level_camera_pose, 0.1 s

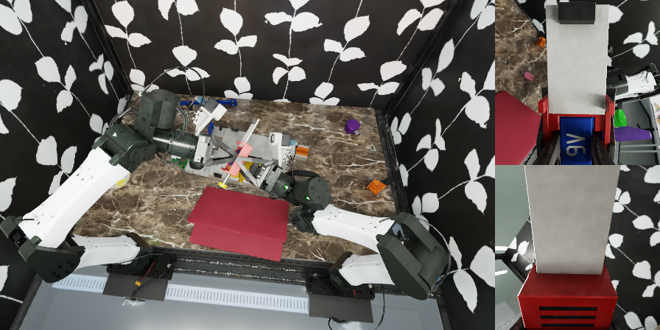R -13 534 356, -84 -48 25, -25 75 61, 50. L -28 525 361, 94 35 -2, 27 -75 -60, 25. Camera 909, 1 84 54, 100 -2 0
R497634339416452525475575561050 L493631340594535498527425440025

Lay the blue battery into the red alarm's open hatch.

R497633339416452525475575561008 L494632340594534498526424440000
